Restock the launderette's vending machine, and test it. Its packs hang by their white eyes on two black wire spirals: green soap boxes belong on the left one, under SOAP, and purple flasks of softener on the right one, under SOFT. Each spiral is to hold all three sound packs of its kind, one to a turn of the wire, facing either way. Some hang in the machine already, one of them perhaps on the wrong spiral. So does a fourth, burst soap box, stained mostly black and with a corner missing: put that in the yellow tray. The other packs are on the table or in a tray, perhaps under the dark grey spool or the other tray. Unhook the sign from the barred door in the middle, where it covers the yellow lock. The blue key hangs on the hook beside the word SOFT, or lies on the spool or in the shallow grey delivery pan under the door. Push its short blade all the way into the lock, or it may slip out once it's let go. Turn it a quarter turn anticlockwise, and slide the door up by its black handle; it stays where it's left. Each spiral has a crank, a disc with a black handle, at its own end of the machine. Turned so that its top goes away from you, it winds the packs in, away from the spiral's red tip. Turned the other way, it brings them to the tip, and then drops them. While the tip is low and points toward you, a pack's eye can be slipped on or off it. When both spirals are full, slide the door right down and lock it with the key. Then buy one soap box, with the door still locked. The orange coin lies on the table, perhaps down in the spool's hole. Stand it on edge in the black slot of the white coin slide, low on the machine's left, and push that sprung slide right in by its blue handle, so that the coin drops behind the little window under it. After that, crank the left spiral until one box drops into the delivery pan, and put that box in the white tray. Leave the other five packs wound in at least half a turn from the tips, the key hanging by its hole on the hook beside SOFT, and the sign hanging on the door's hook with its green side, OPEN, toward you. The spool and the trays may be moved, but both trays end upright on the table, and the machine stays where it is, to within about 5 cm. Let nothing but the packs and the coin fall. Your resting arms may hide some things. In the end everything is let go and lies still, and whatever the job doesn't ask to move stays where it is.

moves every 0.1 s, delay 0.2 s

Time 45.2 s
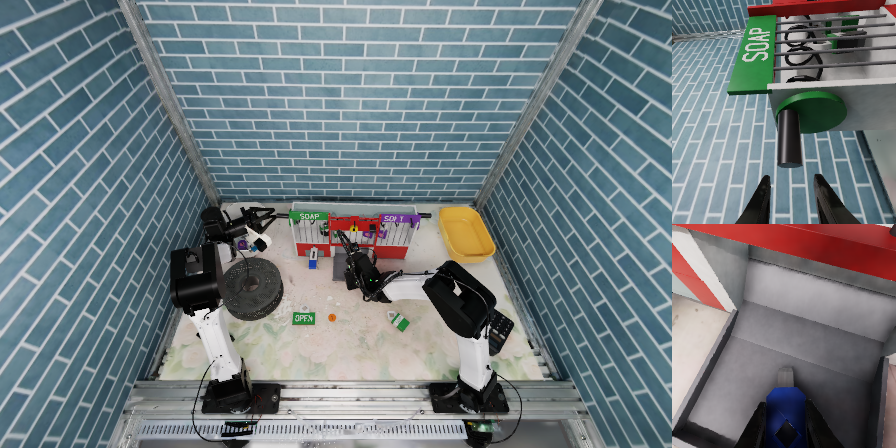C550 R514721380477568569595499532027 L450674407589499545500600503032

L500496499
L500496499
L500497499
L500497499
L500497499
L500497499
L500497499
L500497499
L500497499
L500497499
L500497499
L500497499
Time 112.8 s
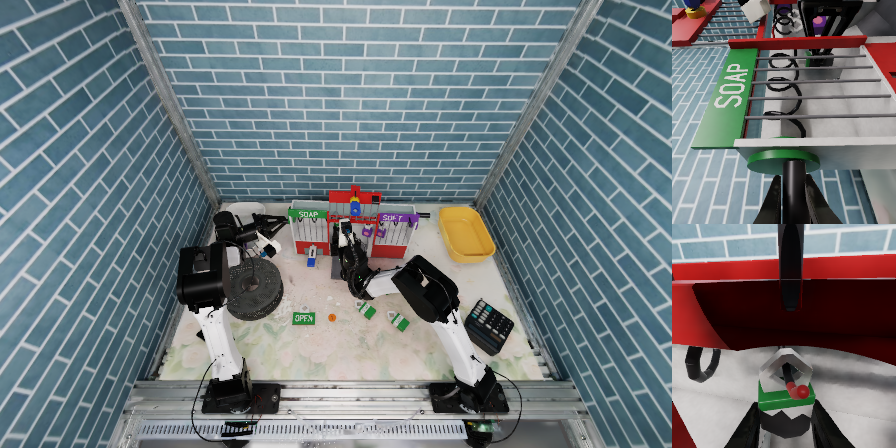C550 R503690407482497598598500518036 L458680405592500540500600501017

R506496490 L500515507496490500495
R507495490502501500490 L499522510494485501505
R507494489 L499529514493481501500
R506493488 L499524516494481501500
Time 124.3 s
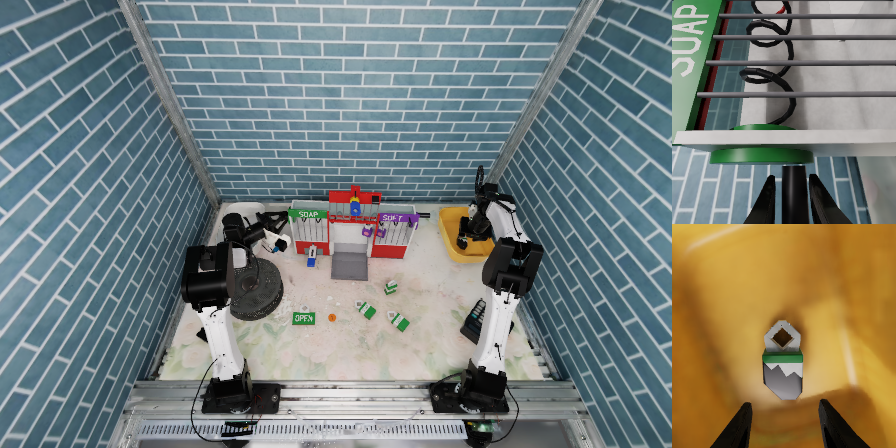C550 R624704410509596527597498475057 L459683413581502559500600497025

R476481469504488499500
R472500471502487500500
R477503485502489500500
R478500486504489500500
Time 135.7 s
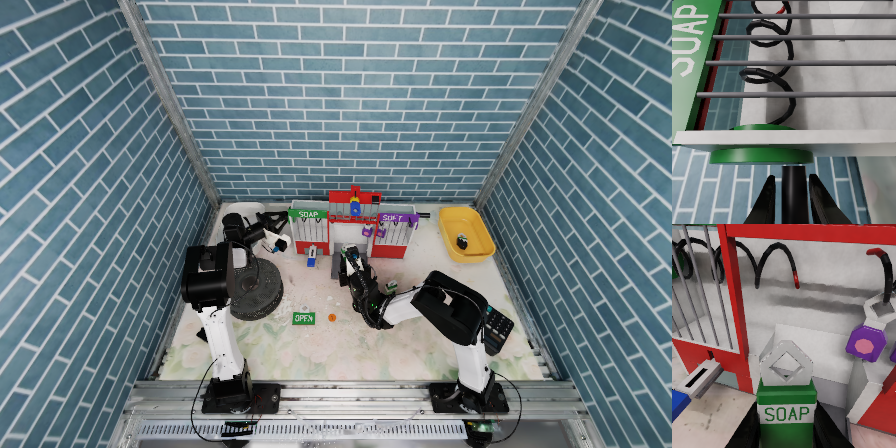C550 R509695382479511597597494522035 L459683413581502559500600497025

R496479520507502508490
R495481517507501507490
R494482516506501506490
R494481516506501506490
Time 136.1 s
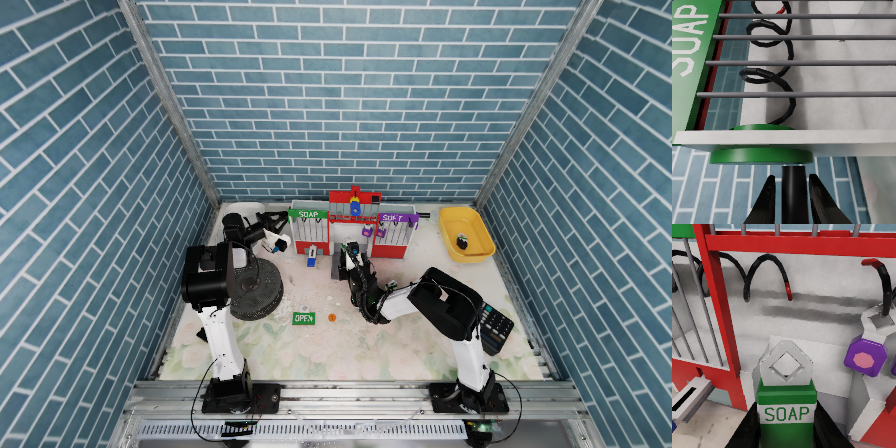C550 R510695386482510598598495519035 L459683413581502559500600497025

R494480516506501507490
R495481514506500506490
R495483511505500506490
R495483508505500505490
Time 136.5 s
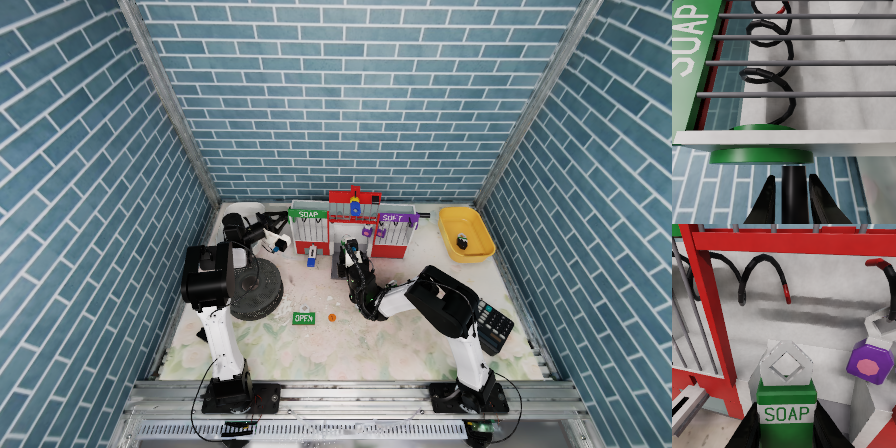C550 R509694389483509598598495518035 L459683413581502559500600497025

R495481508505500506490
R495481508505500506490
R495481508505500506490
R496484506505500505490
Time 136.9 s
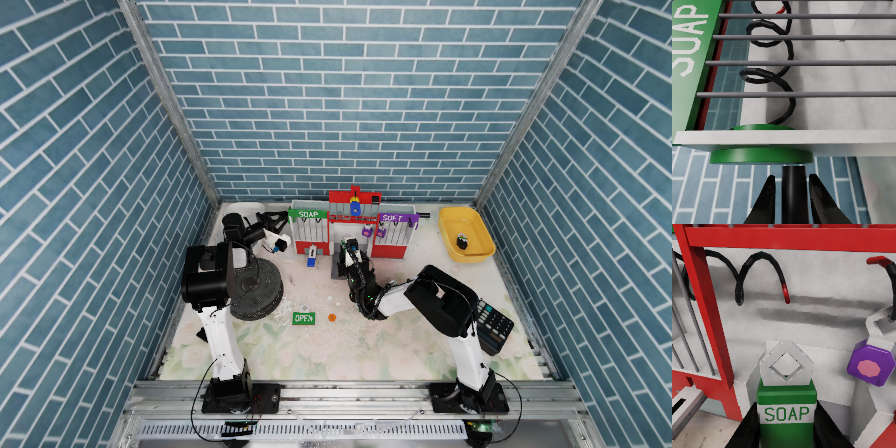C550 R509694389483508598598495518035 L459683413581502559500600497025

R498489504504500504490
R499494502503500502490
R500496501
R500497500
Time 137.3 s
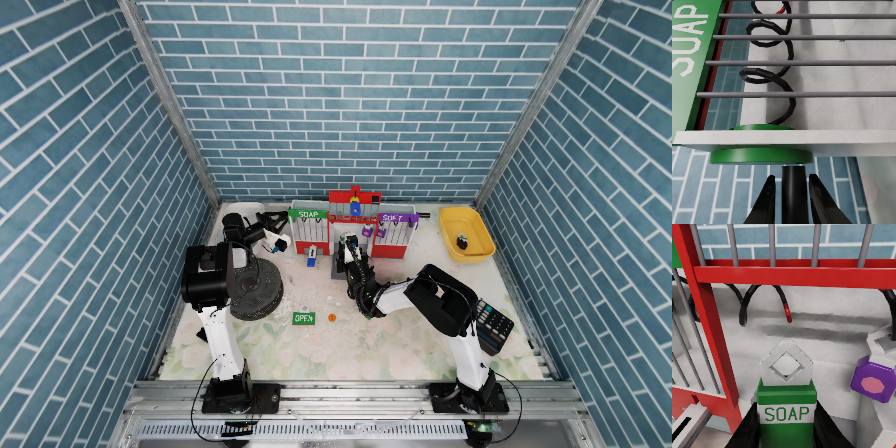C550 R508691391483504598598498517035 L459683413581502559500600497025

R500498500
hold
hold
hold
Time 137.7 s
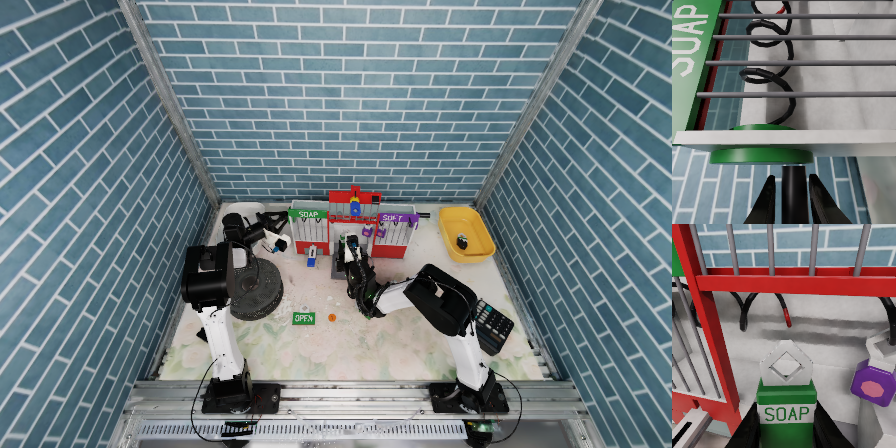C550 R508690391483503598598499517035 L459683413581502559500600497025

hold
R497502508499499500490
R493503516
R492503523
R492506524497499498490
R496507520497499497490
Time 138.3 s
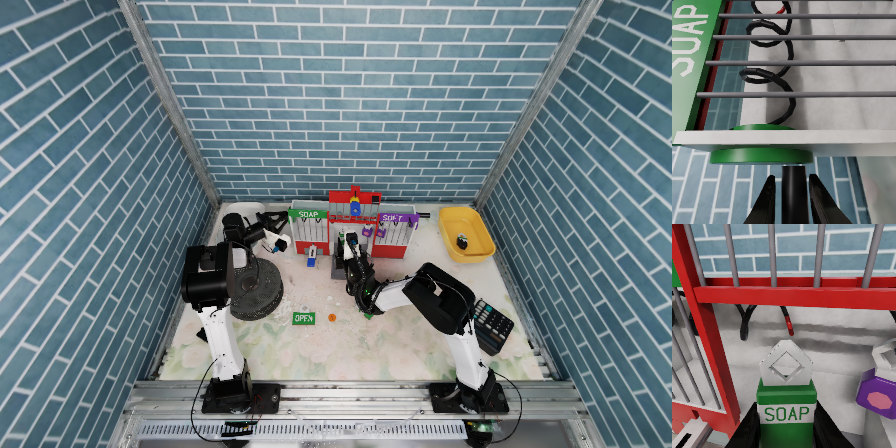C550 R507688395483500598598501517035 L459683413581502559500600497025

R498506517497499498490
R499508510497499498490
R499509504497499497490
R498509500497499497490 L500500500500500500486
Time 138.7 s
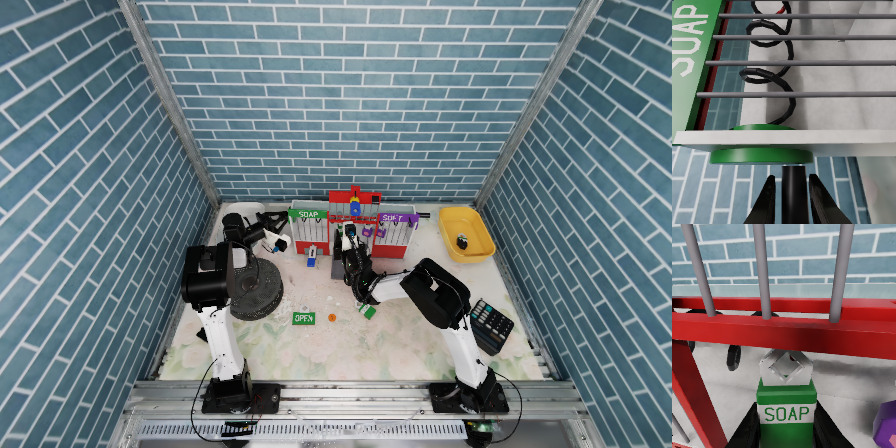C550 R506687402483500598598501517035 L459683413581502559500600497025

R498508499497499498490 L500500500500500500486
R499508499497499498490 L500500500500500500493
R499508499497499498490 L500501500500500500495
R499507499497500498490 L500501500500500500495
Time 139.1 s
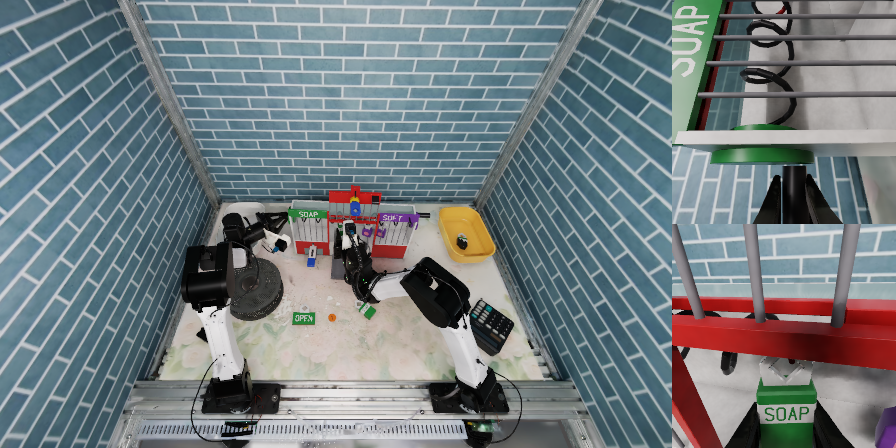C550 R506688402482501598598500518035 L459683413581502559500600498017

R500505500 L500501500500500500495
R500502500 L500501500500500500505
hold
R500498500 L500507491498503500500
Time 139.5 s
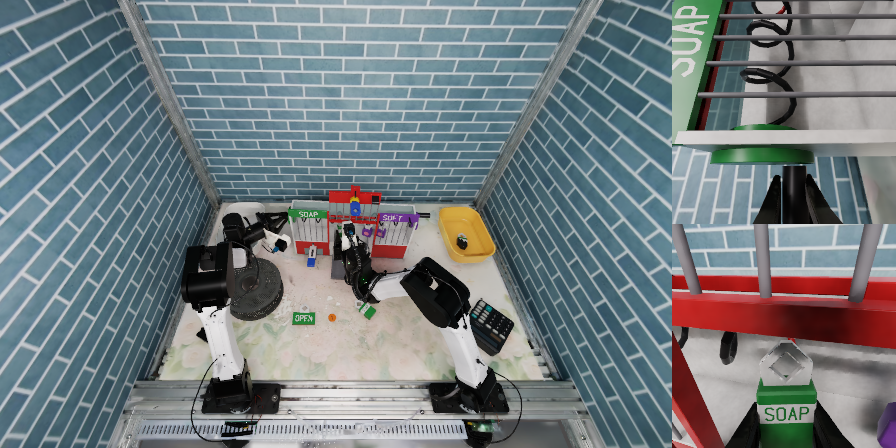C550 R506690402482504598598498518035 L459683413581502559500600498017

R500497500 L500514483497506500500
R499497500 L500514484497506500500
R500497500 L501506481498511500500
R499497500 L501499482499514500500
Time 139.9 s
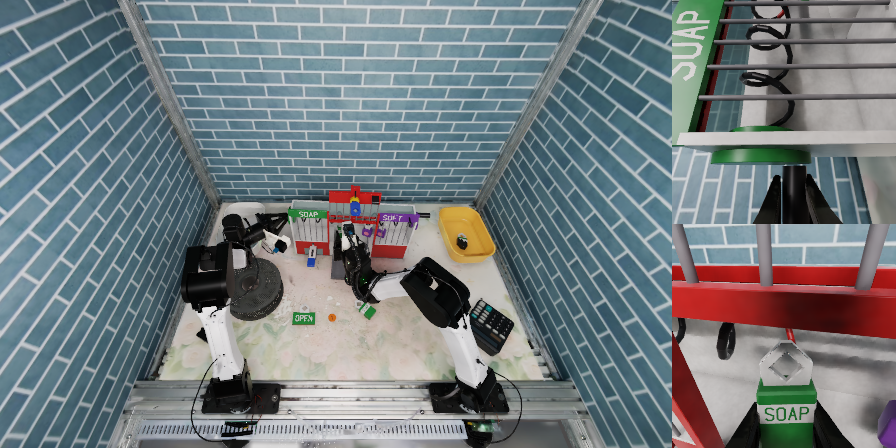C550 R506690402482504598598498518035 L459684411582501557500600499017

L501498483499514500500
L501495484500514500500
L501492485501514500500
L501493487501512500500
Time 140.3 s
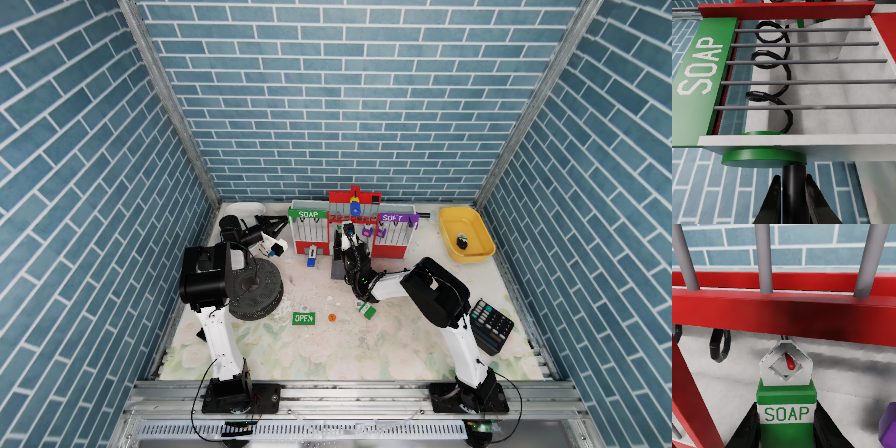C550 R506690402482504598598499518035 L459683408587501550500600499017

L501491489501511500500
L501489491502511500500
L501488491502511500500
L501492494501507500500
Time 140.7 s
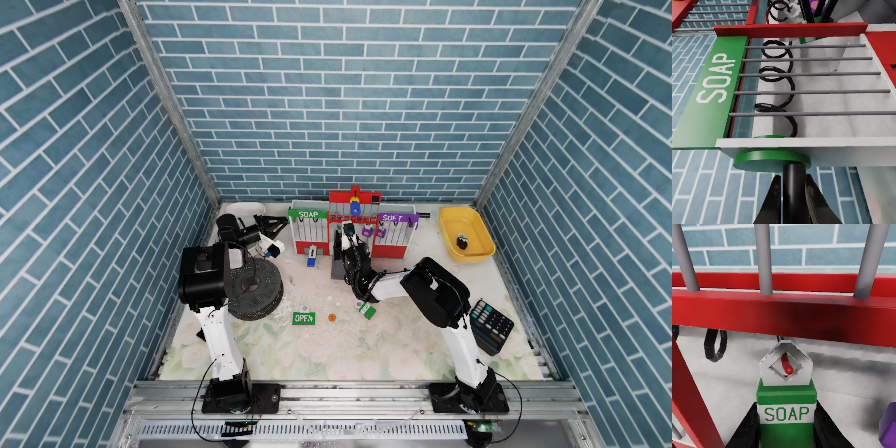C550 R506690402482504598598499518035 L459682406589500545500600500017

L501497497500503500500
L501500499
hold
hold
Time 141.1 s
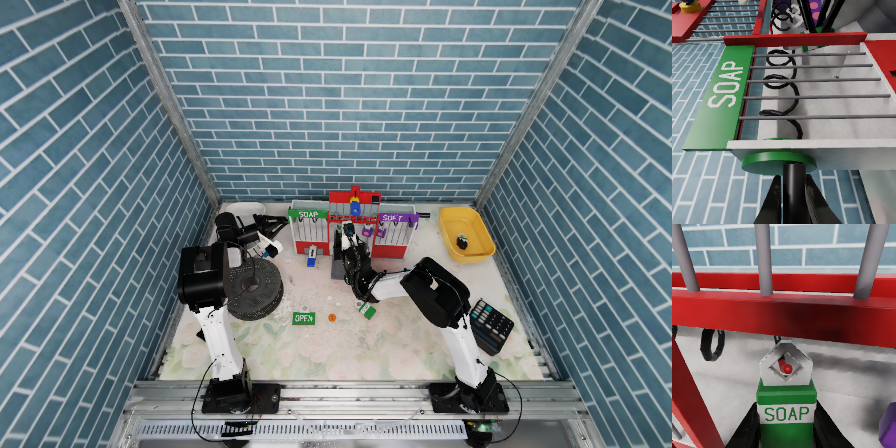C550 R506690402482504598598499518035 L459681406591500542500600500017

hold
hold
R501499500501500500514
R501499500501500500513
R500499500501500500512
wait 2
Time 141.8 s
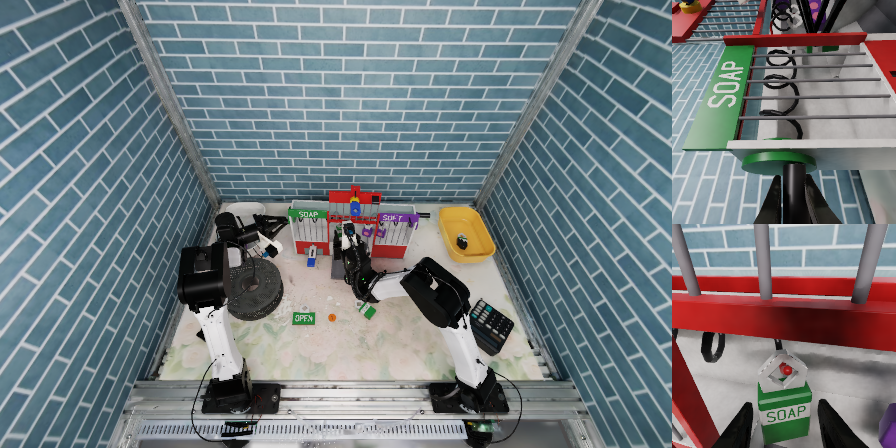C550 R506690402482503598598499518047 L459681405591500542500600500017

hold
R500502500
R500502500
R501502500
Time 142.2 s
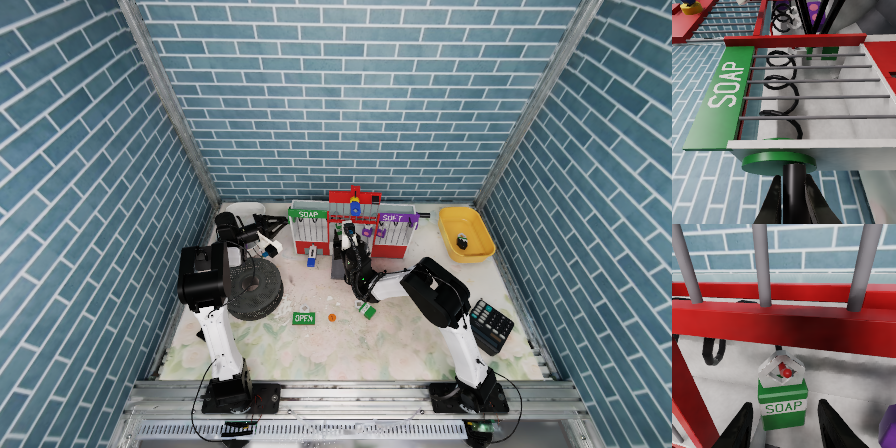C550 R506689402482503598598500518047 L459681405591500541500600500017

R501503500
R504500487
R507497474499501499500
R511498461496500497521
R510491453494498496521
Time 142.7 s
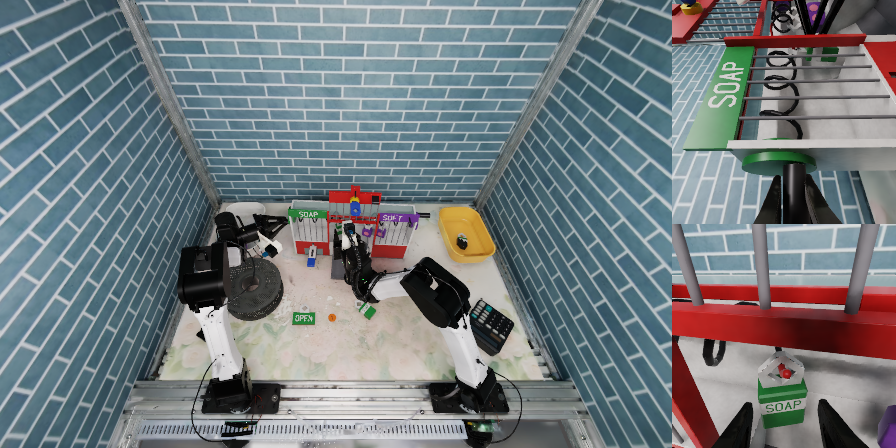C550 R507691400482504598598498518047 L459681405591500541500600500017

R509483455494497497512
R511492462489495494500
R514508467482493490500
R515521468477492486500 L500488498502504500500
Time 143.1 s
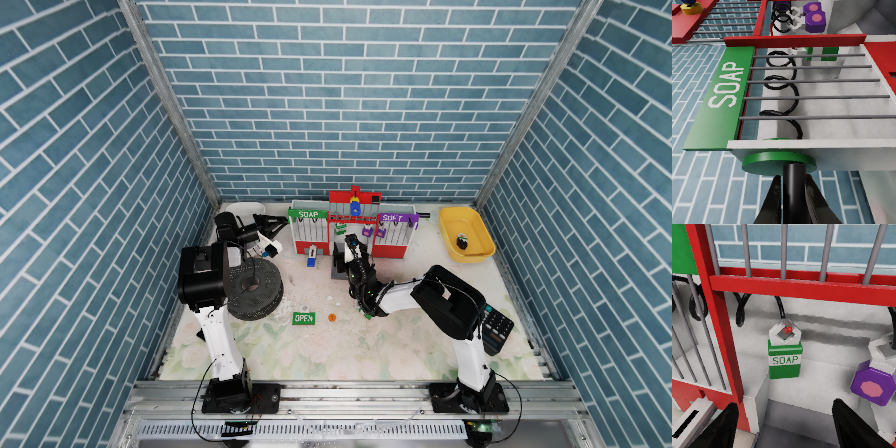C550 R508687387479509597598496522068 L459681405591500541500600500017

R514528465474490485500 L500475497503509500500
R514530464472489484500 L501464497505513500500
R516532462472489484500 L501457498505513500500
R517532460471489484500 L500465503504507500500
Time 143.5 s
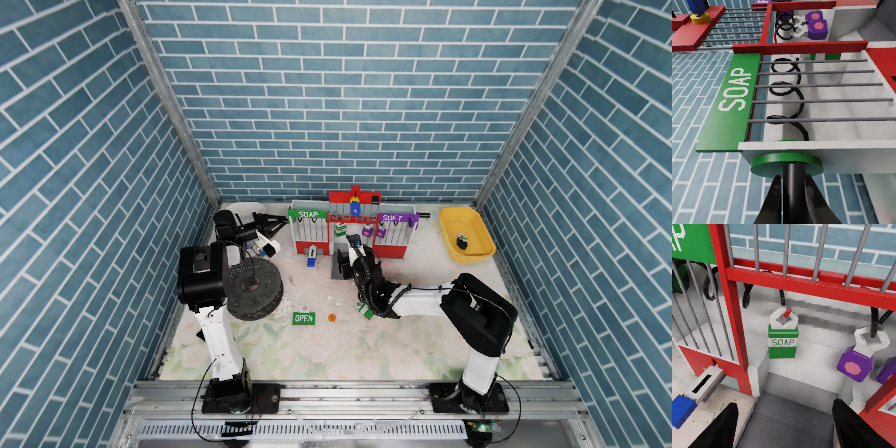C550 R511688380474528592595490530068 L459677405594499534500600502016

R517530460472489485500 L501472501504504500500
R517528460472489485500 L501473505506499500500
R517522461473490486500 L501473509508494500500
R517516463474490487500 L500481515507488500500
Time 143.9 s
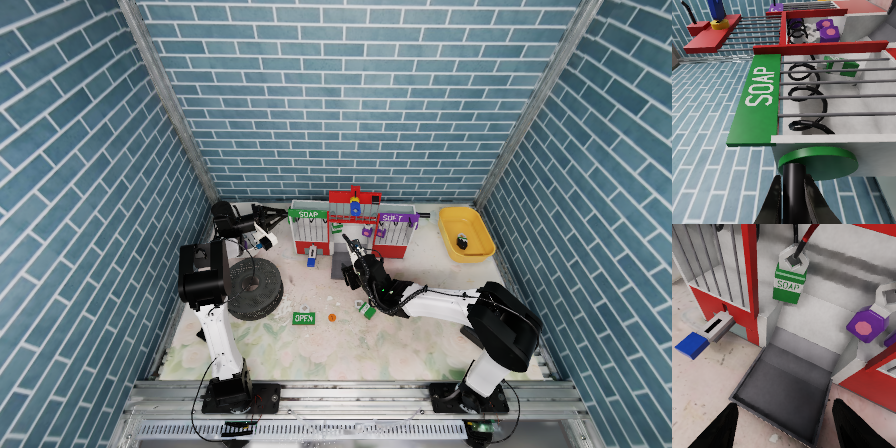C550 R514695370470552580589485543068 L459674407595498530501600502016

R518513463474491488500 L498487521507481500500
R520513462474491488500 L498501526504474500500
R520514461474490487500 L497515530500467500500
R521514460474490486500 L496524530496465499500
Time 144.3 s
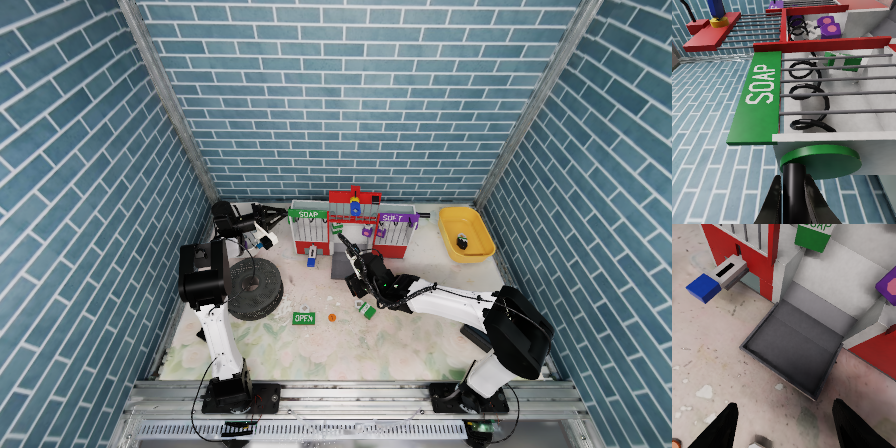C550 R516698363470571564583487553068 L459673408594498534501600505016

R522513459474490486500 L496533530492466499500
R522512459474490486500 L496540525489470500500
R523515458473490485500 L496545517487475500500
R524517458473490484500 L495544509487482501500
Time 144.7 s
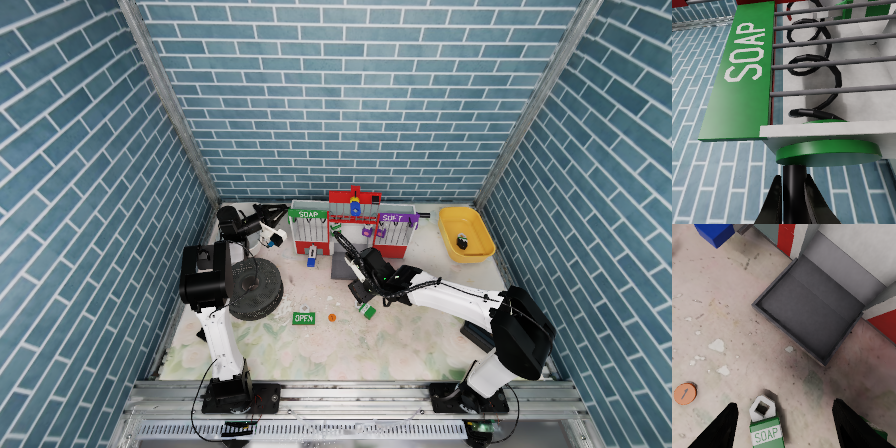C550 R519700354474586544576490564068 L459676415581497559500600505016

R524520458472490484500 L495540502488487501500
R522517464477492487500 L496530502491490501500
R519514469481494489500 L496526500492493501500
R516510474484494490500 L496525498492495501500
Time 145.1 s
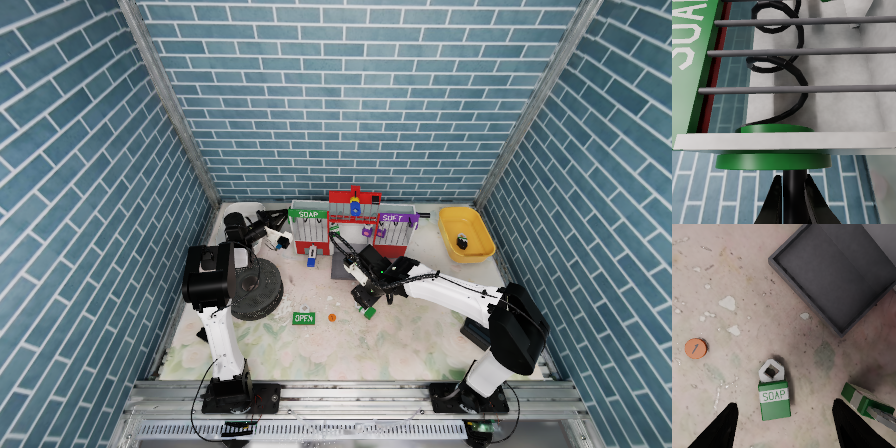C550 R522703348479594528570494571068 L459682415578500563500600500016

R513508479487496492500 L497521495493499501500
R512507482489497494500 L497517494494501501500
R513506483491498495500 L496514493495503501500
R512505484491499495500 L498511492496505501500
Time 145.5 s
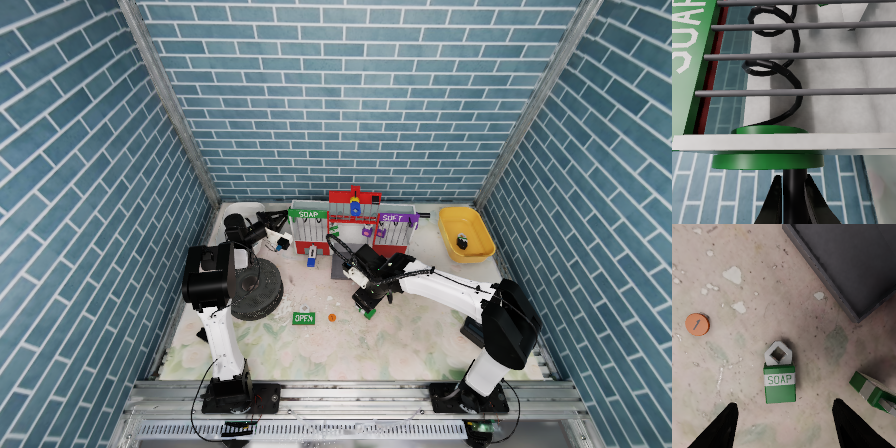C550 R523704345483596521567496574068 L459682414578500562500600499016

R512505485492499495500 L499510493497504500500
R512504486492499496500 L500505497
R511504488493500496500 L500502501499500501500
R509503491495500497500 L500500503500499501500
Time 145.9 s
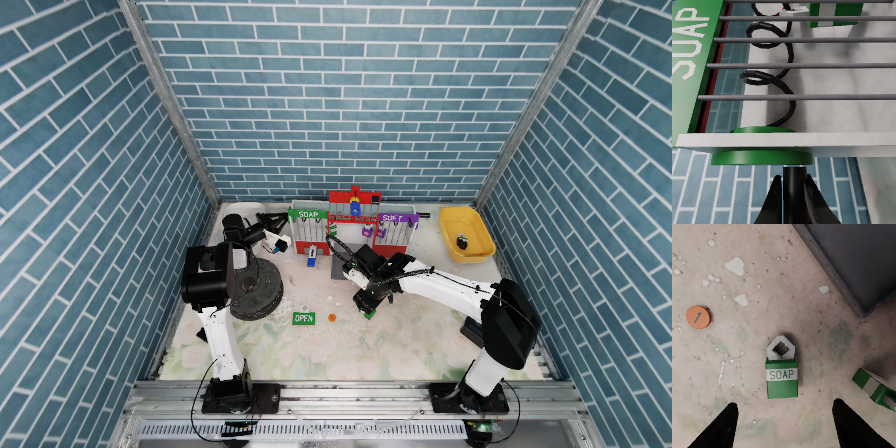C550 R524705344484597518566497575068 L459684412581501559500600498016

R505502493497500498500 L499500503
R503501496 L498500503
R501501499 L498500503
L498500503
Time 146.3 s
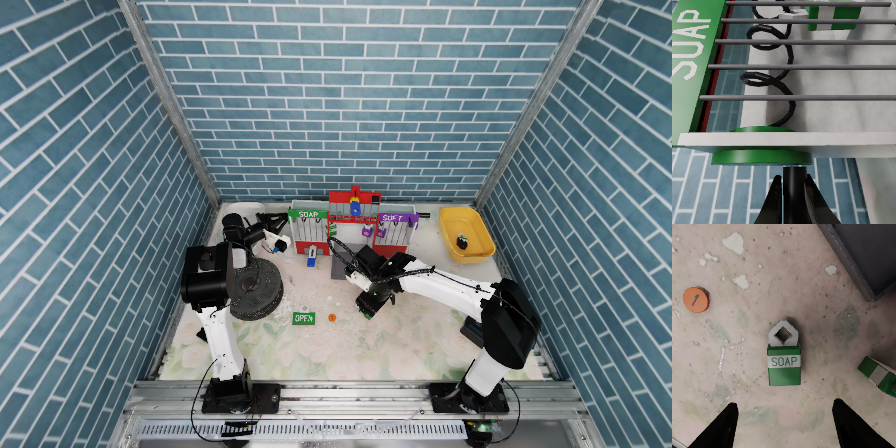C550 R526705341486598514566499575068 L459684412581502558500600497016

L498500503
L497500503
L497500503
L498500503
L498500503
L498500503
L497500503
L498500502
L499500502
hold
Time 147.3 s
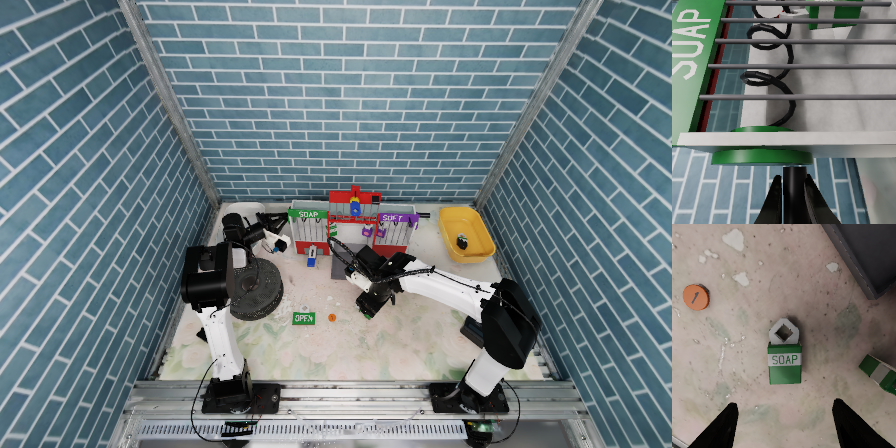C550 R526705341486598514566499575068 L459683412581502558500600497016

L498500502
L498500502
L498500502
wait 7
R498511502501500501500 L499500501500499500514
R496521504502499502500 L499500501500499500509
R496520504
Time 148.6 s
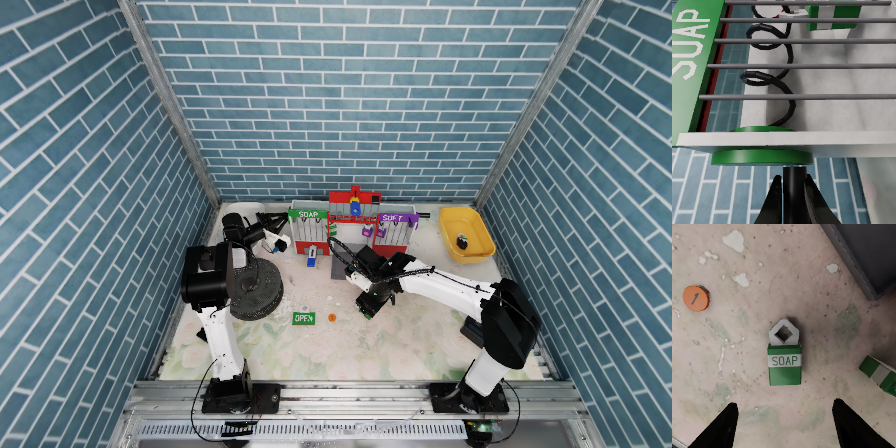C550 R526706341486598514566499575068 L459684413580502559498600498020

R495520505 L503498496499503498500
R493518507 L504497495499504497500
R494519505 L504497495499504497500
R496517504 L504497496500503498500
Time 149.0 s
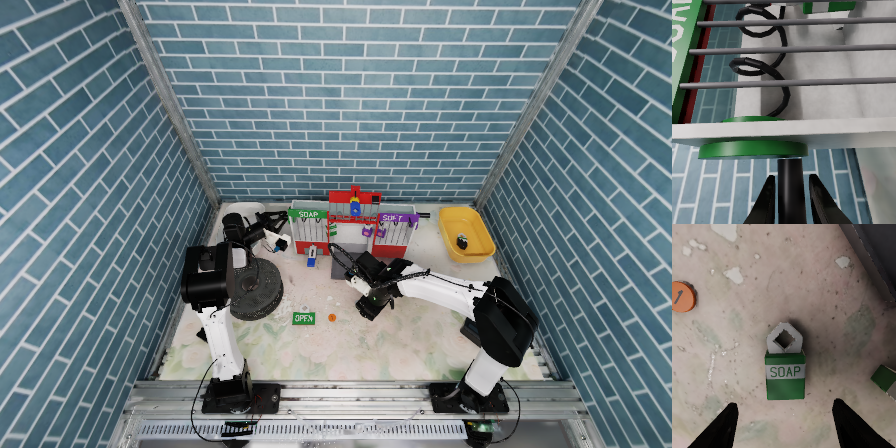C550 R525713342485598515565499576068 L458684414578503562498600498025

R497514503500500500500 L503498496500503499500
R497511503 L502499497
R498511502 L501499498
R499511501
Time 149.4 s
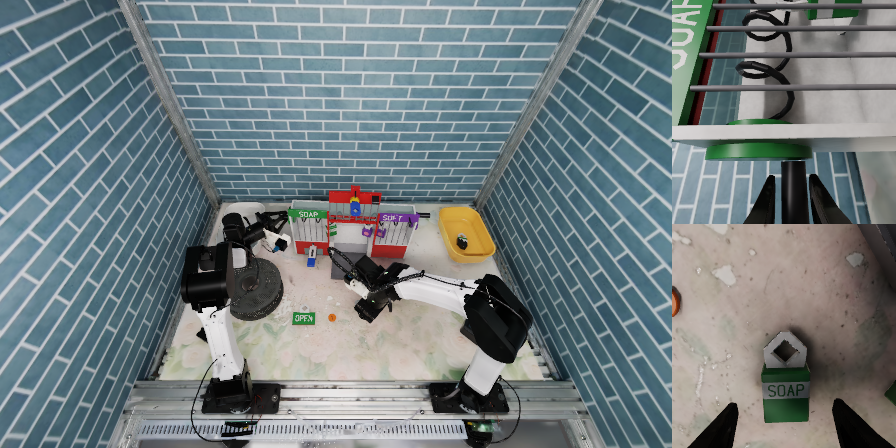C550 R525717342485598514565499576068 L458684413580502560499600497025

R500511500499500499500
R499511500
R499509501
R499505501
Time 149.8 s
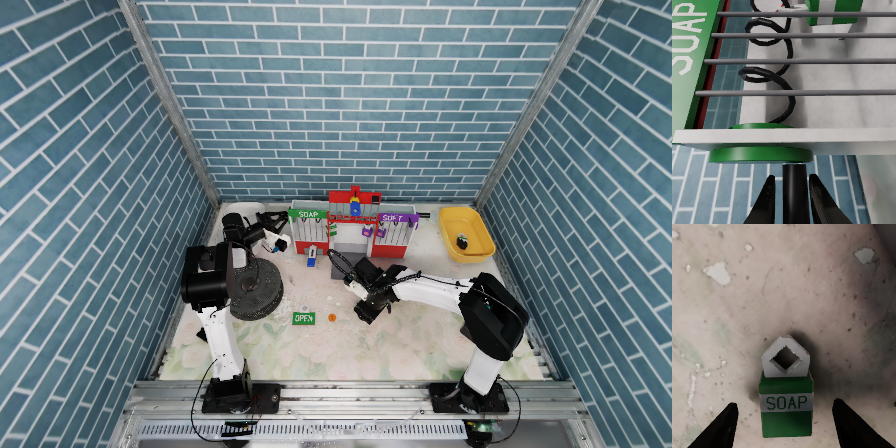C550 R525721342486598514565499576068 L459684413580502559499600497025

R499503500
R500502500
R500502500
R500502500
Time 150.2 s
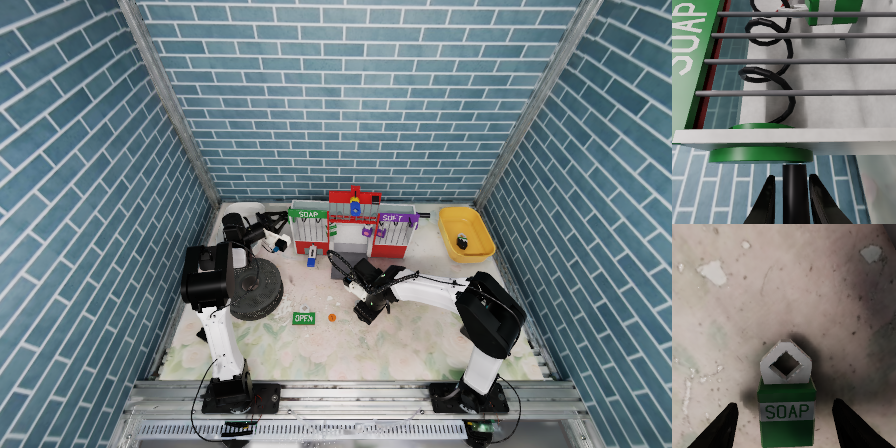C550 R525721342486598514565499576068 L459684413580502559499600497025

R500502500
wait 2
R500500500500500500460
R500500500500500500460
R500500500500500500460
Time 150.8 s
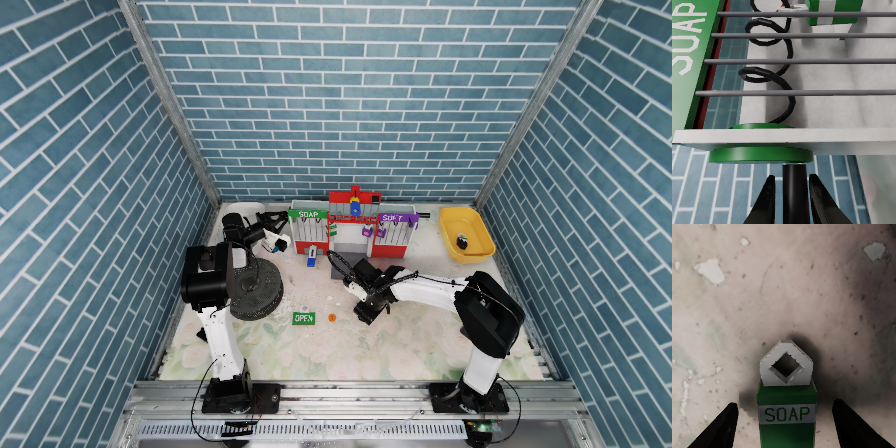C550 R525722342486598514565499576043 L459684413580502559499600497025

R500500500500500500465
R500500500500500500465
R500500500500500500465
hold
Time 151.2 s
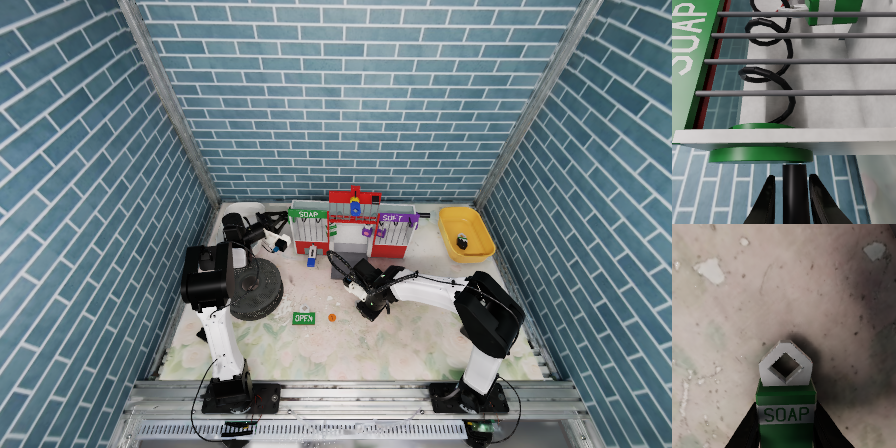C550 R525722342486598514565499576035 L459684413580502559499600497025

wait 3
R502487499499500499490
R504474497499500498490
R500457504504502501490
R493442514510503506490
R487444523517506511490
R486455526521509513490
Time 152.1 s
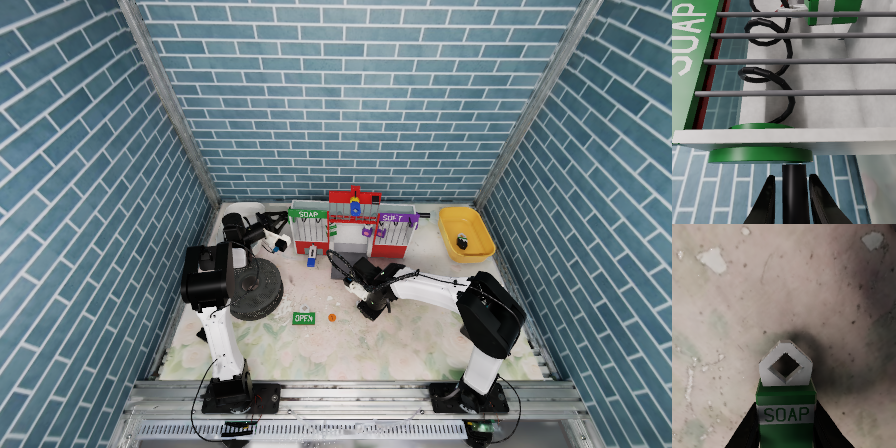C550 R526716342487598513565498576035 L459684413580502559499600497025

R487468527523511514490
R486474528524512515490
R485473530525512516490
R480468533528512518490
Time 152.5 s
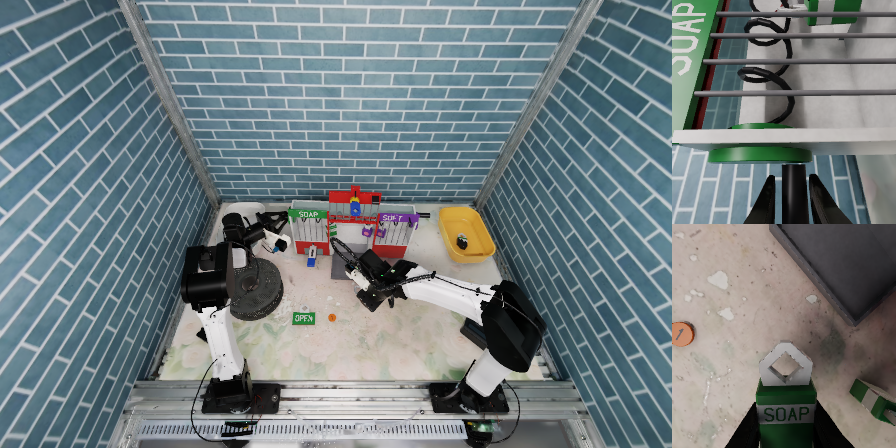C550 R524708349479592534573491568035 L459684413580502559499600497025

R479464534529512519490
R479462533529513520490
R480460534529513520490
R480458534529513521490
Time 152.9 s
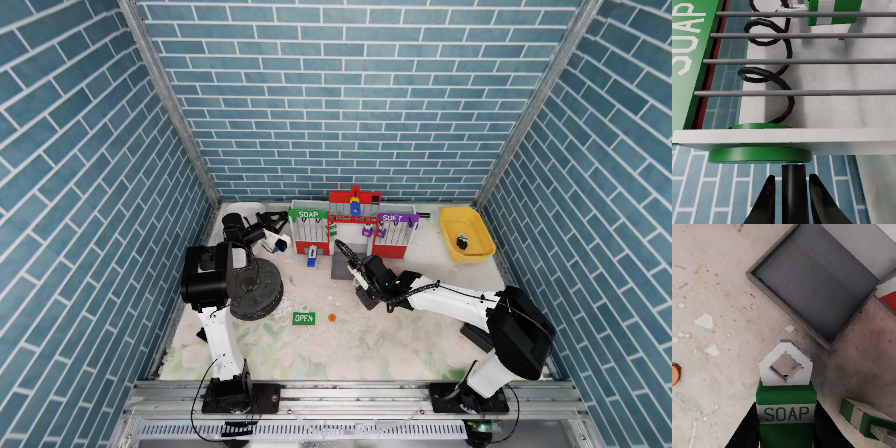C550 R521706356474580554580486559035 L459684413580502559499600497025

R481456533530513522490
R482454532530513523490
R482454531530513523490
R483454531529514523490
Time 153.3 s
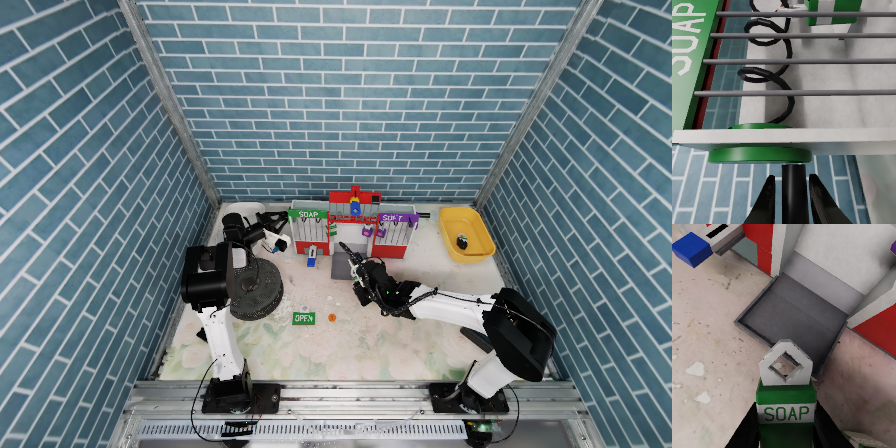C550 R519702361472565570586484549035 L459684413580502559499600497025

R484457530529514523490
R486459528528514522490
R487459527528513523490
R488456526529513523490
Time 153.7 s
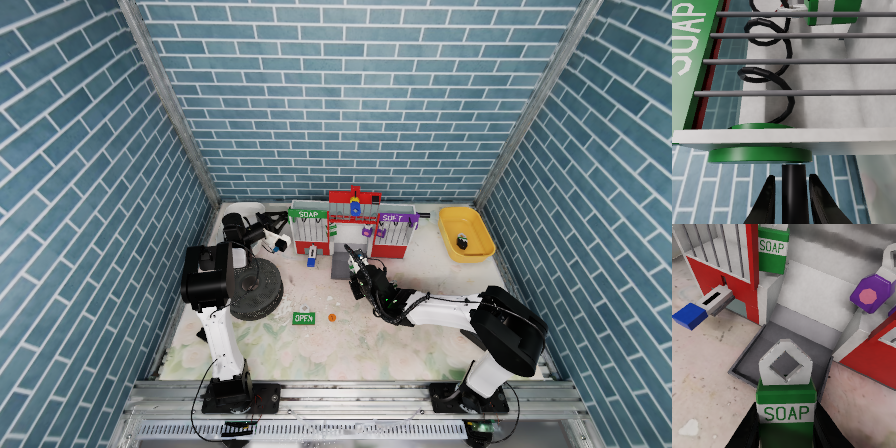C550 R516698369473545585592486537035 L459684413580502559499600497025

R488457524529512522490
R489458522528511522490
R488463525524509519490
R488464528520507516490
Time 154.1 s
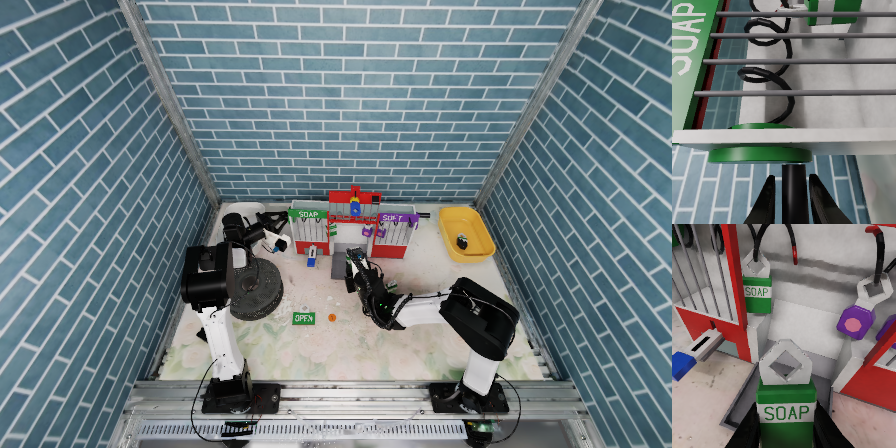C550 R513696376477524594596490526035 L459684413580502559499600497025

R487463530518505515490
R489462525515504514490
R494468522512503511490
R495472518509503509490
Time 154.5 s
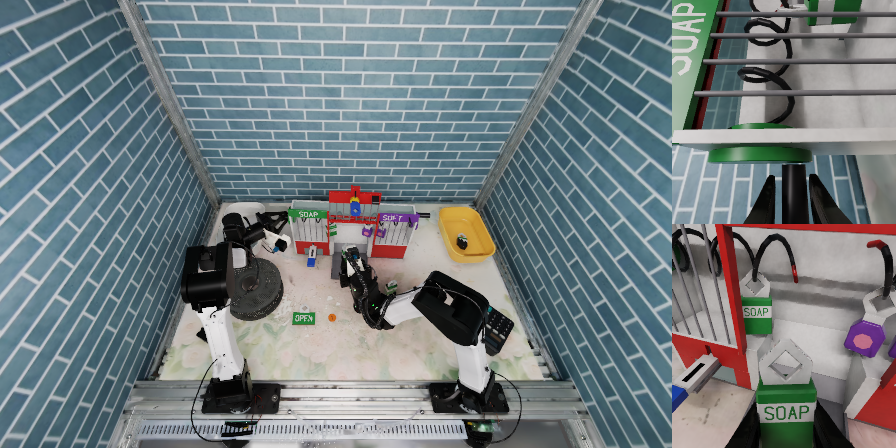C550 R510696382480512597597493521035 L459684413580502559499600497025

R495475517508502509490
R494477515507501508490
R494478514506501508490
R494478514506500507490
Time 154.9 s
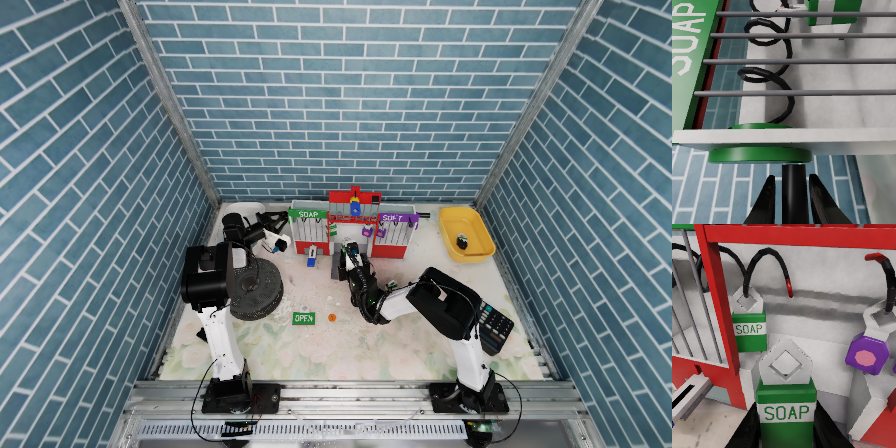C550 R510695386482510598598494519035 L459684413580502559499600497025

R493479514506500507490
R493481512506500507490
R493482509505500506490
R493480506505499506490
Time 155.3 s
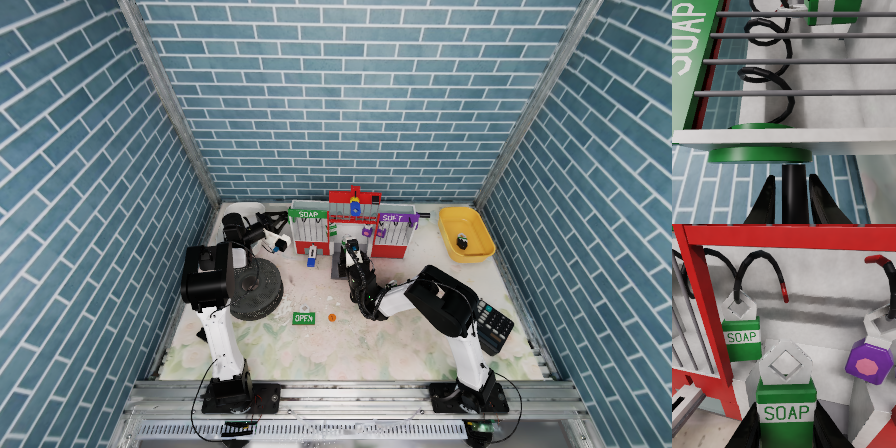C550 R510695389483509598598494517035 L459684413580502559499600497025

R494478505505499507490
R494478505505499507490
R494478505505500507490
R495479504505500506490
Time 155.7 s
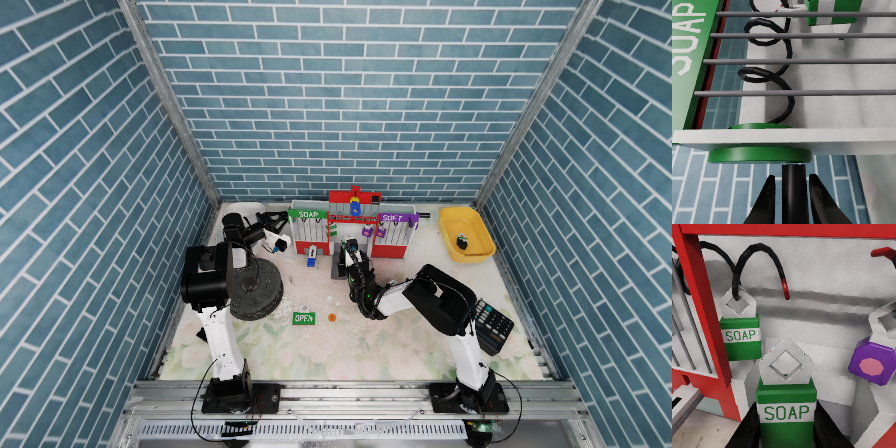C550 R509696390483509598598495518035 L459684413580502559499600497025

R497484503504500505490
R499489501503500504490
R500492500502500503490
R500494500
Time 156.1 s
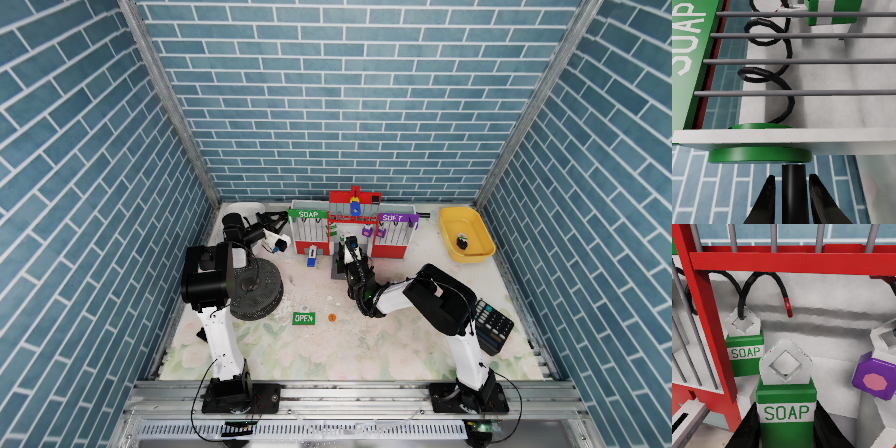C550 R508692391482505598598497518035 L459684413580502559499600497025

R500496500
R500497500
R500497500
R500498500
